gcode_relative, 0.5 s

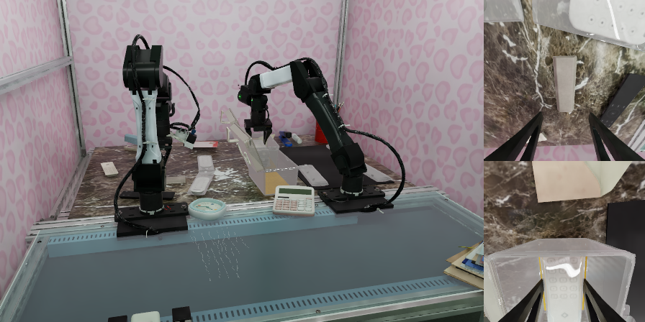R 445 -116 68, 16 -2 -99, -8 -100 1, 54. L 267 259 80, -1 1 -100, -100 10 1, 65. Camera -1050 275 520, 92 -20 -32, -21 -98 0

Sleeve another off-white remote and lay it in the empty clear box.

T1 G91 G1 X-0.6 Y-0.4 Z1.4 A0.1 B-0.1 C0.1 S63.9
T2 G91 G1 X0.0 Y0.0 Z0.0 A0.0 B0.0 C0.0 S66.3
